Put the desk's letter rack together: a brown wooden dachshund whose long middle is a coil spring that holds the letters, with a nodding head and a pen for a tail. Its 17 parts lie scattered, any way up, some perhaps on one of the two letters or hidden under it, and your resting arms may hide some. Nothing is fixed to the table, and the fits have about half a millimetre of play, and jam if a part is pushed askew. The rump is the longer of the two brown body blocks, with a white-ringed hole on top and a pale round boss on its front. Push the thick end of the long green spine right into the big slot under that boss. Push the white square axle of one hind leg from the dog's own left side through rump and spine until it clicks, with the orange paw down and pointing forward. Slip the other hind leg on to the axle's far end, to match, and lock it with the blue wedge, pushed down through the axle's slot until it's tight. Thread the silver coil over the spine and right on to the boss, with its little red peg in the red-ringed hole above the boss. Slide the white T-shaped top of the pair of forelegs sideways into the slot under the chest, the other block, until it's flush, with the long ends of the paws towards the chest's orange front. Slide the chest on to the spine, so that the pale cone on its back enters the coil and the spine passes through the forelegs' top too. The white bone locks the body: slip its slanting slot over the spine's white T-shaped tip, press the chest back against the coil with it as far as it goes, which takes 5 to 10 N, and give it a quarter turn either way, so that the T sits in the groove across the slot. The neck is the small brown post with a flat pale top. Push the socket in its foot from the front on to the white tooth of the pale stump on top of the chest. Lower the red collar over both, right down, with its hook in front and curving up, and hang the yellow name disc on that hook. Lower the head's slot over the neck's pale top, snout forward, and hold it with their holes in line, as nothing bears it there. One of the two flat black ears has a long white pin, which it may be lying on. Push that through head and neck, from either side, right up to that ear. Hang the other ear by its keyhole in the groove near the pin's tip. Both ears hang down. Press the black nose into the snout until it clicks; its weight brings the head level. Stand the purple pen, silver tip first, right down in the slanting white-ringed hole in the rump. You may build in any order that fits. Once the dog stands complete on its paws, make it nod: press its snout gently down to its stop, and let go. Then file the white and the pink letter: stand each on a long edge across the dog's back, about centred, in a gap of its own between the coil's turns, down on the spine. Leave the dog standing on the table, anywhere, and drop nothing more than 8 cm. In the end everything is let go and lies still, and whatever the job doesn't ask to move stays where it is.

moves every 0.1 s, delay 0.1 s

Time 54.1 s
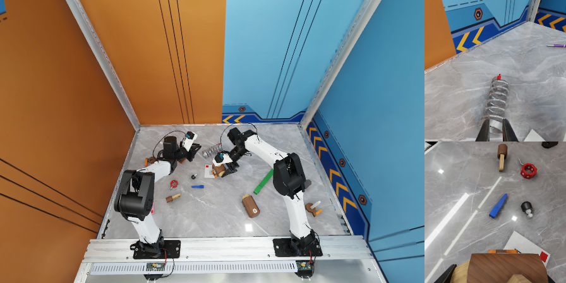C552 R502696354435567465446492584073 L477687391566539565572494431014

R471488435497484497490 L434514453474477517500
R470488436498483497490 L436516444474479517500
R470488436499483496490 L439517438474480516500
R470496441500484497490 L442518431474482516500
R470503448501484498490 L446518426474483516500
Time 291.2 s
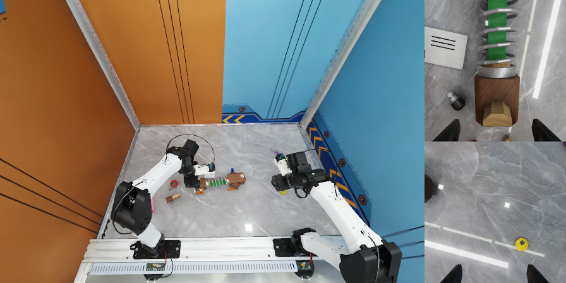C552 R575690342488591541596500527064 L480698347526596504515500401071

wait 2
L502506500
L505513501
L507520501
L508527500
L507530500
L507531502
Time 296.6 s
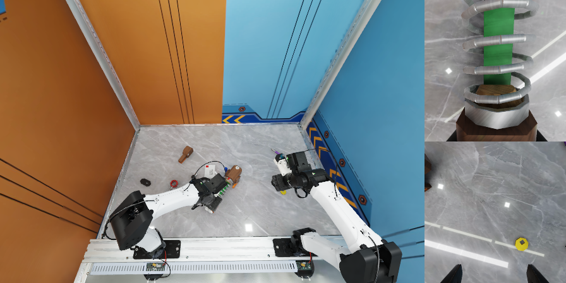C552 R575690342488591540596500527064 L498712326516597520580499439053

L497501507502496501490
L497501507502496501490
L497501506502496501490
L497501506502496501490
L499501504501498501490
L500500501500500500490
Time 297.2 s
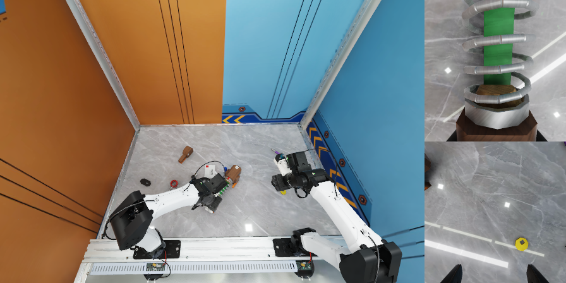C552 R575690342488591540596500527064 L498712326516597520580499441053

hold
hold
L500500501500500500520
L500501501500500500520
L500500501500500500518
L501497501
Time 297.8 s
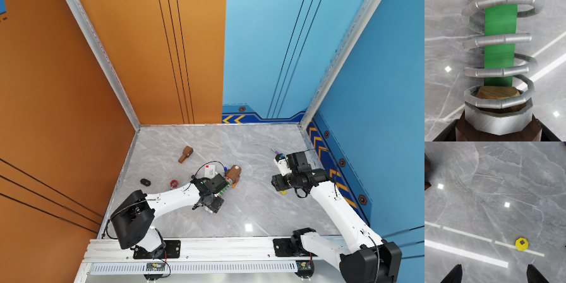C552 R575690342488591540596500527064 L498713326515597519581499441071

L501495501
L501495501
L501492500
L501490500
L501481498
L500473497
L498457495
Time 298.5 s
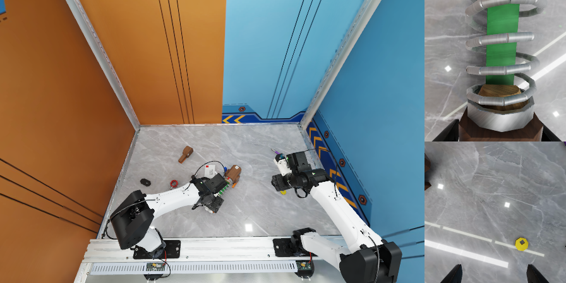C552 R575690342488591540596500527064 L498712326515597519581499442071

L495446492
L478440494498503499500
L460441497494504500500
L443458506491508499500
L437475511489512498500
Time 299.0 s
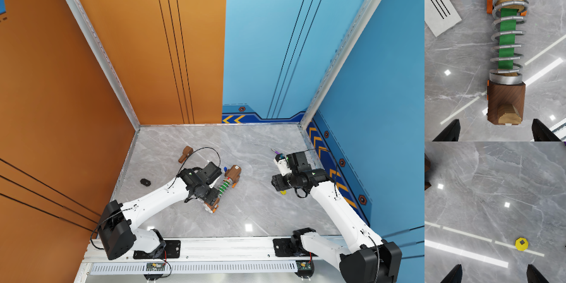C552 R575690342488591540596500527064 L492691329520595522582496443071

L436487506490520500493
L441487502493527501493
L447491496498531499491
L449498494501533498495
L451512489503532495493
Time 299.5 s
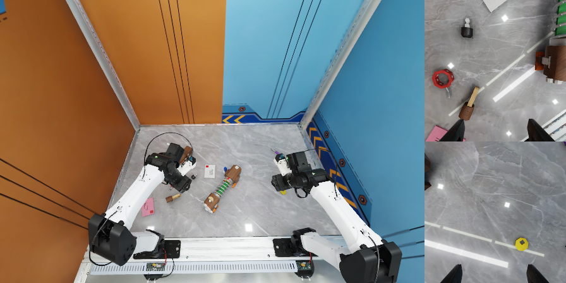C552 R575690342488591540596500527064 L460686337520597514574495433060

L453525485503531493500
L459535482506529490494
L465537484511528487500
L477535488516526487500
L486531493519524489500
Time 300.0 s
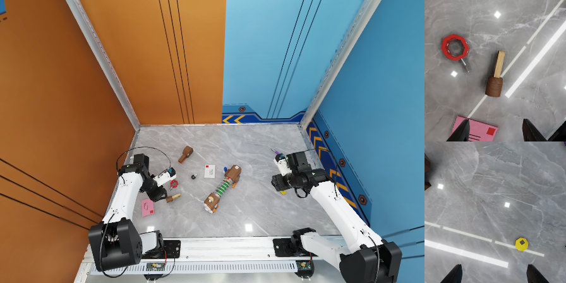C552 R575690342488591540596500527064 L437701329529595511559491420053

L502524501517520491500
L513519507514516493500
L516511510510511494500
L515506509507507494500
L513501506505505494500
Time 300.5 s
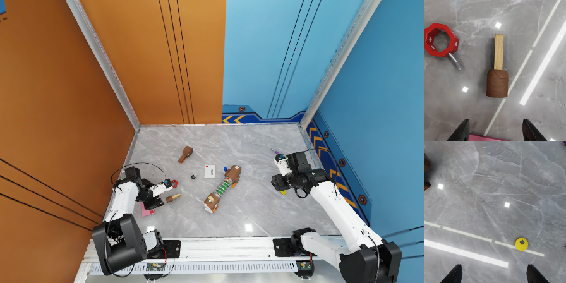C552 R575690342488591540596500527064 L435710328533593517547499412053

L513500502502504494500
L513500500501504494500
L513500498500503494500
L512500498500503494500
L512500497500503494500
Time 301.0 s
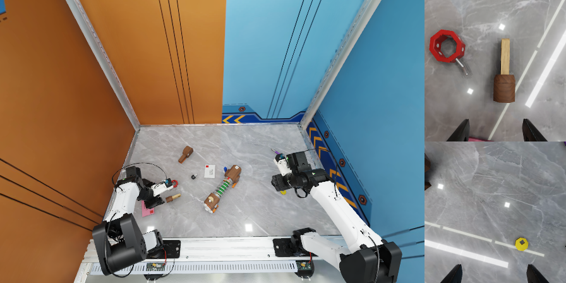C552 R575690342488591540596500527064 L436710330533592520546502411053

L510499497500502494500
L508499498499502496500
L505499498499501497500
L502500498
hold
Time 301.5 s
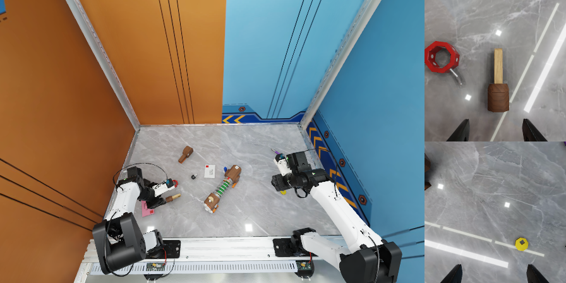C552 R575690342488591540596500527064 L439710330539590519544500410053

hold
hold
hold
hold
hold
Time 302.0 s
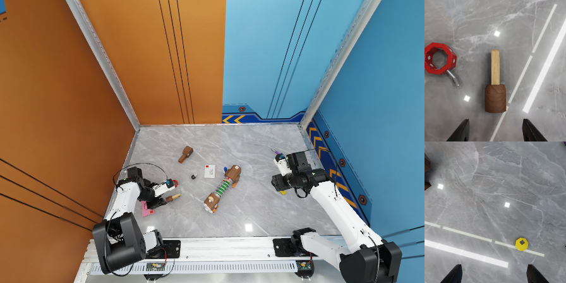C552 R575690342488591540596500527064 L439710329539590518543499410053

hold
L501504502
L503510502
L505515504
L506519504
L505517506
L504516508502498502500
L503514509502498502500
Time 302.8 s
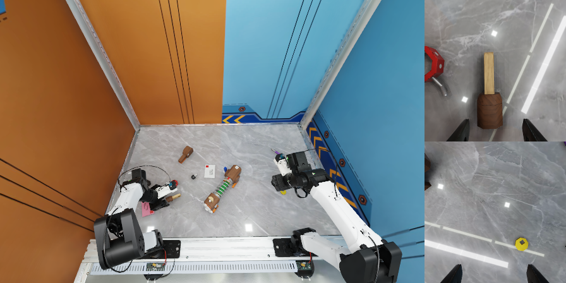C552 R575690342488591540596500527064 L441715329540590516542498409053

L503513508502498502500
L501511507502497502500
L500509506502497502500
L499507506501497502500
L498505505
